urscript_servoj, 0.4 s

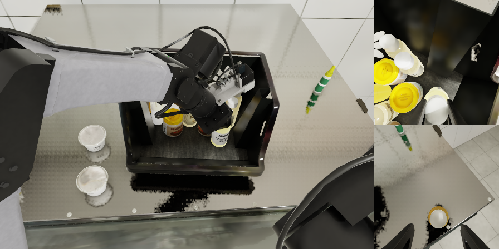R joints -68 60 39 -33 -20 -27, 162 -460 125, 53 -36 -77, -57 -82 0, 59. L joints -46 107 77 -21 15 18, 307 -150 109, 22 -60 -77, -94 -35 0, 27. Camera -74 3 556, 63 -12 -76, -12 -99 5
servoj([-1.1821, 1.0544, 0.6824, -0.5792, -0.3435, -0.4713]) # right
rq_move(90) # right
servoj([-0.8093, 1.8737, 1.3444, -0.3685, 0.2687, 0.3095]) # left
rq_move(180) # left

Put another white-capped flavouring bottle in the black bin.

servoj([-1.1722, 1.0806, 0.6377, -0.5064, -0.3360, -0.4618]) # right
rq_move(88) # right
servoj([-0.8074, 1.9103, 1.3799, -0.3697, 0.2687, 0.3096]) # left
rq_move(255) # left
